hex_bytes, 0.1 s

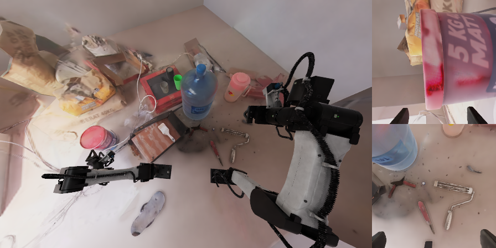R 300 424 207, 1 87 48, 100 1 -5, 94. L -655 755 85, -50 15 85, 9 99 -12, 62. Camera 936, -2 93 36, 100 3 0

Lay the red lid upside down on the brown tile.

8008008008008008000008167F883E80080080060C
